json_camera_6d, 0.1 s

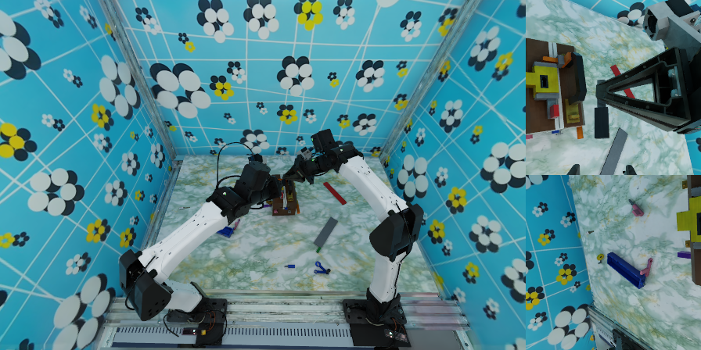R 89 5 803, -77 29 57, 61 61 50, 4. L 46 34 733, 52 -14 84, 80 -26 -54, 28. Camera 883, -1 -64 -77
{"right": {"position": [0.089, 0.005, 0.803], "rotation": [0.205, -0.735, 0.646, 0.610, 0.613, 0.503], "gripper": 0.004}, "left": {"position": [0.046, 0.034, 0.733], "rotation": [-0.298, -0.954, 0.020, 0.800, -0.262, -0.540], "gripper": 0.028}}

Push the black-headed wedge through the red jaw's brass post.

{"right": {"position": [0.082, -0.005, 0.786], "rotation": [0.187, -0.764, 0.618, 0.580, 0.594, 0.558], "gripper": 0.000}, "left": {"position": [0.047, 0.030, 0.733], "rotation": [-0.301, -0.954, 0.008, 0.799, -0.257, -0.543], "gripper": 0.028}}
